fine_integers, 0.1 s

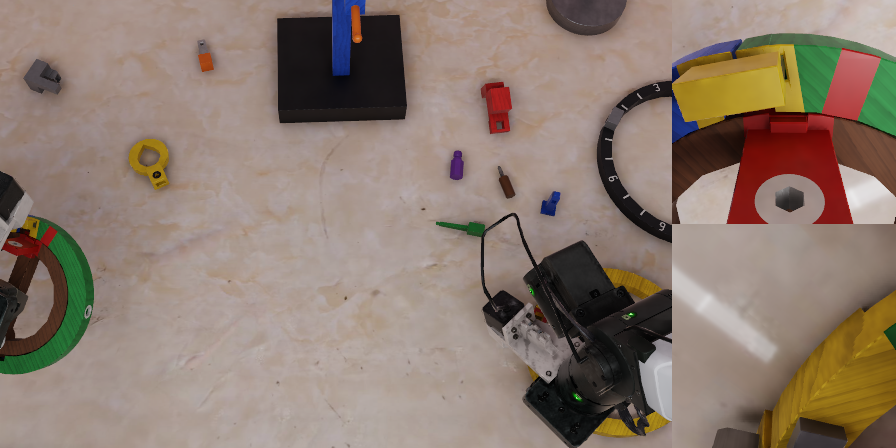R 144 -234 13, -1 0 -100, 68 -73 0, 17. L 201 285 172, 38 -18 -91, -42 -91 0, 12. Camera -6 -1 845, 39 0 -92, 0 -100 0
14426,-23367,1347,29245,11471,-138,1678,20130,28487,17225,29097,-6372,6448,1156

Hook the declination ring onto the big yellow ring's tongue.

14365,-23418,1944,29287,11482,-204,140,20130,28487,17224,29086,-6372,6450,0
